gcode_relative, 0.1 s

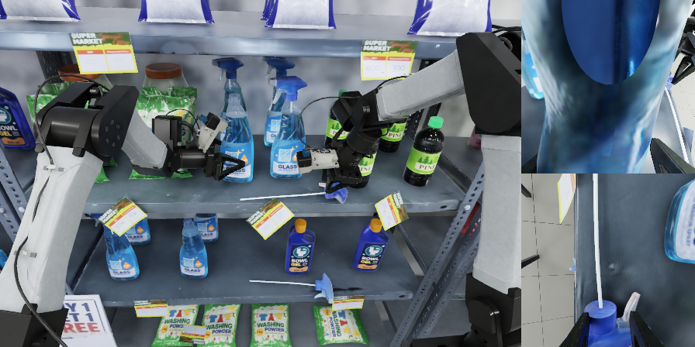R 416 -188 432, 30 24 -93, 95 0 30, 37. L 513 38 460, 25 -95 -17, -96 -26 3, 81. Camera -200 58 873, 83 -10 -55, -10 -99 3

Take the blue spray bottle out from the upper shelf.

T1 G91 G1 X-0.4 Y0.0 Z-3.8 A-0.2 B0.4 C0.0 S36.7
T2 G91 G1 X0.0 Y0.0 Z0.0 A0.0 B0.0 C0.0 S80.4
